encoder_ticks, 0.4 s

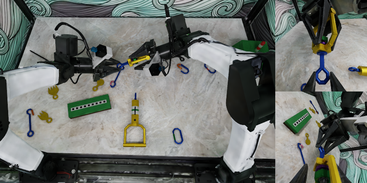R joints 22 118 86 -28 -66 -119, 371 8 156, -15 93 -35, 43 38 82, 44. L joints -12 102 54 8 58 42, 366 78 136, 20 -92 -33, -98 -18 -11, 24. Camera -2 -18 698, 42 3 -91, 2 -100 -2
2295,3394,3032,1725,1295,691,44,1908,3211,2658,2142,2708,2531,24

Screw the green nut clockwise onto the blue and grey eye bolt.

2279,3383,3030,1702,1304,689,44,1911,3212,2649,2136,2713,2529,0
